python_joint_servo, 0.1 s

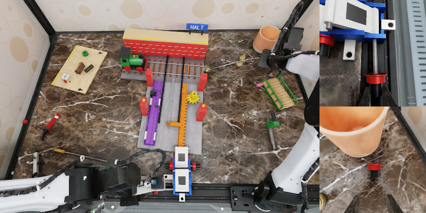R joints -10 120 80 -11 8 8, 515 -427 56, 58 -24 -78, -37 -93 2, 39. L joints -77 59 16 -12 10 6, 24 60 29, -5 -58 -81, -100 -2 8, 16. Camera -3 5 702, 43 3 -90, 1 -100 -3
right.servo_j([-0.174, 2.089, 1.400, -0.194, 0.138, 0.131])
right.gripper.move(0.039)
left.servo_j([-1.350, 1.036, 0.278, -0.203, 0.172, 0.112])
left.gripper.move(0.016)

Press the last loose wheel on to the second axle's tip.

right.servo_j([-0.175, 2.101, 1.414, -0.175, 0.131, 0.134])
right.gripper.move(0.038)
left.gripper.move(0.000)
